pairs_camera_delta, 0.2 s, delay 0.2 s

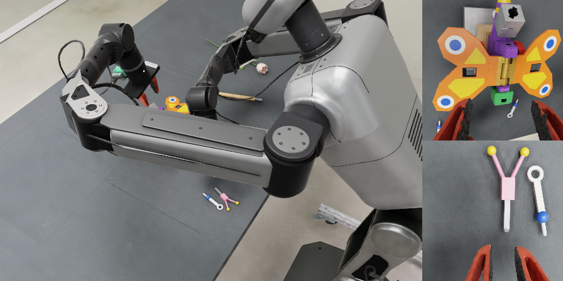R 14 88 1163, 16 86 48, -77 41 -48, 17. L -163 -121 1131, 21 48 85, 48 -81 33, 41. Camera 983, 0 -67 -74

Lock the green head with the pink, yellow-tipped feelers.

R: position x=+3 y=+6 z=+1 rotation rx=+0.3 ry=+0.0 rz=+0.6 grip=+1 | L: position x=+0 y=+0 z=+0 grip=+1
